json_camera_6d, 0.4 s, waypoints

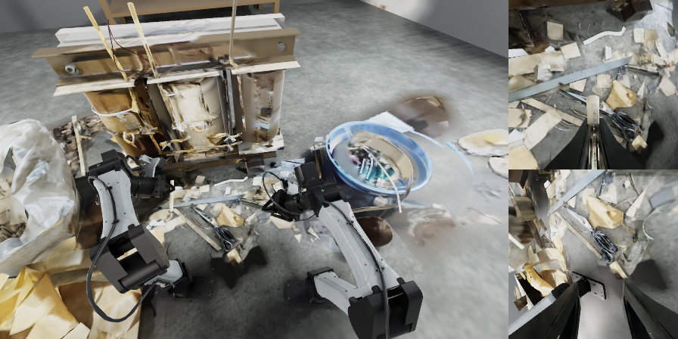R 52 136 688, -67 31 67, 71 53 47, 40. L -298 68 731, 43 16 89, 90 -12 -42, 8. Camera 829, -1 -63 -78
{"right": {"position": [0.052, 0.136, 0.688], "rotation": [0.207, -0.792, 0.575, 0.711, 0.526, 0.468], "gripper": 0.040}, "left": {"position": [-0.298, 0.068, 0.731], "rotation": [-0.038, -0.981, 0.190, 0.901, -0.116, -0.418], "gripper": 0.008}}

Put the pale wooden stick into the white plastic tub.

{"right": {"position": [0.051, 0.137, 0.689], "rotation": [0.207, -0.790, 0.577, 0.711, 0.527, 0.466], "gripper": 0.040}, "left": {"position": [-0.456, 0.045, 0.733], "rotation": [-0.089, -0.996, 0.018, 0.971, -0.091, -0.220], "gripper": 0.000}}
